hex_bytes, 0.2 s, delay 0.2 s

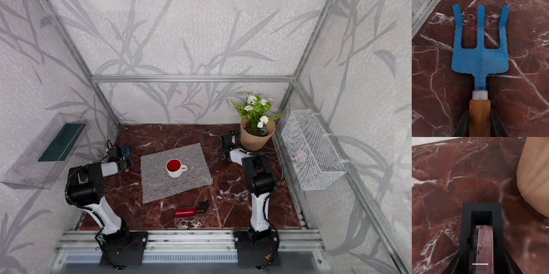R 150 891 618, 15 73 66, 98 0 -22, 42. L -502 921 526, -26 79 55, 90 -1 44, 22. Camera 939, 0 78 62, 100 0 0

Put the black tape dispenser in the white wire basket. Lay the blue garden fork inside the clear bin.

8777E475C806819810FFF9027FA6E67F98227F8FFF
